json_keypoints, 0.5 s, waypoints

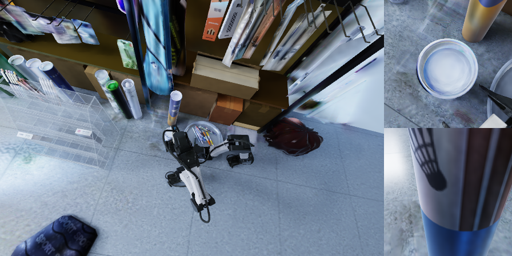R 212 219 107, 68 69 -25, 72 -70 4, 90. L 185 250 292, 67 6 -74, 8 -100 -1, 91. Camera -112 366 1193, 35 -24 -91, -29 -95 14
{"right": {"points": [130.2, 136.7, 136.4, 172.6, 257.8, 104.8, 251.6, 180.8, 108.8]}, "left": {"points": [104.9, 242.7, 381.1, 189.5, 194.5, 291.8, 180.6, 304.7, 292.4]}}

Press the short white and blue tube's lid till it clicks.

{"right": {"points": [122.2, 121.9, 145.4, 166.0, 242.2, 111.7, 244.7, 163.0, 116.7]}, "left": {"points": [95.7, 241.4, 380.5, 179.8, 193.2, 290.5, 169.9, 304.1, 290.7]}}
